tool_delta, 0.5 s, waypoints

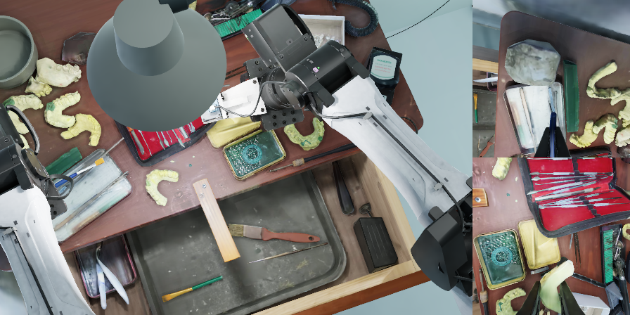R 22 959 339, -38 91 15, -27 -27 92, 22. L -300 976 194, -15 98 10, -52 -16 84, 6. Camera 1065, 0 97 25, 100 0 0

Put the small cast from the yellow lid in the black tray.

R490474496500500500495 L497475487498499500495
